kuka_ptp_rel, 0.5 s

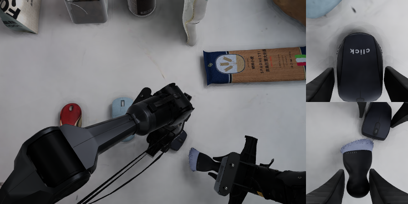R joints 15 72 -9 -92 -28 38, 165 -148 73, 31 57 -76, 94 -28 18, 28. L joints -56 128 -90 0 58 -112, 254 -38 25, 0 1 -100, 85 -52 -1, 61. Camera 20 -10 987, 31 1 -95, 3 -100 0

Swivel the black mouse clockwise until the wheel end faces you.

R: GRIP(0.0)
L: PTP_REL {A1 0.07, A2 -0.19, A3 -0.20, A4 -0.35, A5 0.25, A6 9.57}
L: GRIP(42.5)
